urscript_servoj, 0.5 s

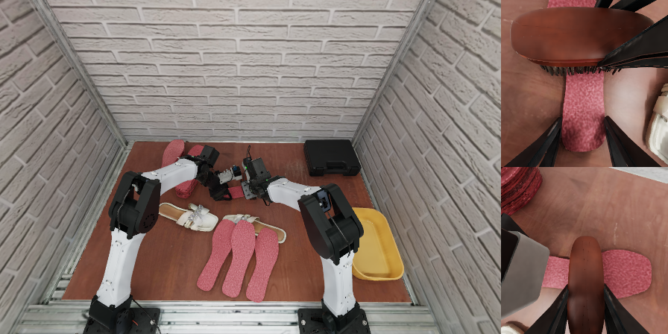R joints 29 118 76 -10 4 5, 454 -63 51, 56 24 -79, 39 -92 -1, 43. L joints -23 136 104 -40 25 44, 446 33 17, 8 -50 -86, -95 -30 9, 56. Camera -52 -57 802, 63 -1 -78, 0 -100 1
servoj([0.5133, 2.0554, 1.3233, -0.1729, 0.0678, 0.0852]) # right
rq_move(138) # right
servoj([-0.4069, 2.3722, 1.8181, -0.7047, 0.4384, 0.7697]) # left
rq_move(102) # left

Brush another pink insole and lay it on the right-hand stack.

servoj([0.5273, 2.0803, 1.2859, -0.1098, 0.0979, 0.1098]) # right
rq_move(177) # right
rq_move(132) # left
